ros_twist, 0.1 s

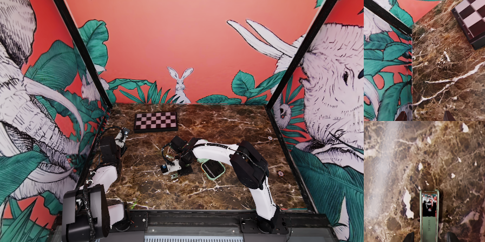R 224 69 30, -11 27 -95, 94 35 -1, 28. L 352 397 139, 85 28 -44, -7 -77 -64, 33. Camera -121 55 880, 63 0 -78, 1 -100 1

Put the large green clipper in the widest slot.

right_twist: {linear: {x: -0.003, y: -0.002, z: -0.001}, angular: {x: 0.00, y: 0.00, z: 0.00}}
right_gripper: {position: 0.030}
left_twist: {linear: {x: 0.000, y: 0.000, z: 0.000}, angular: {x: 0.00, y: 0.00, z: 0.00}}
left_gripper: {position: 0.034}
